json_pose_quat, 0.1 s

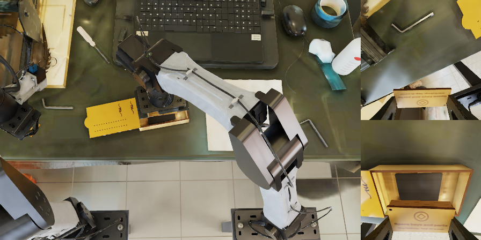R 277 42 44, 0 -1 -100, 19 -98 1, 69. L 225 355 104, -1 0 -100, -50 -87 0, 67. Camera -7 23 823, 31 -3 -95, -2 -100 3
{"right": {"position": [0.277, 0.042, 0.044], "rotation": [0.003, 0.996, 0.094, -0.001], "gripper": 0.069}, "left": {"position": [0.225, 0.355, 0.104], "rotation": [0.000, 0.966, -0.258, -0.005], "gripper": 0.067}}

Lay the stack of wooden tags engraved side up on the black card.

{"right": {"position": [0.273, 0.046, 0.039], "rotation": [0.004, 0.995, 0.098, -0.006], "gripper": 0.028}, "left": {"gripper": 0.025}}
